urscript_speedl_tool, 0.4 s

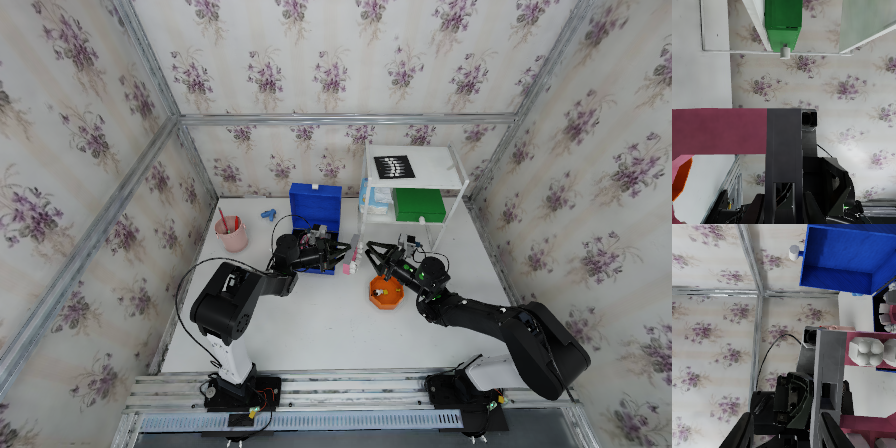R 110 655 444, -77 -3 64, -2 100 3, 40. L 42 689 465, 97 -1 25, -2 -100 3, 21. Camera 882, 1 77 63, 100 -1 0

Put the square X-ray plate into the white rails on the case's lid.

speedl(in_tool([0.115, -0.126, 0.013, -0.08, 0.99, 0.08]), a=5) # right
rq_move(145) # right
speedl(in_tool([-0.013, 0.040, -0.104, 0.34, 0.42, 0.18]), a=5) # left
rq_move(255) # left
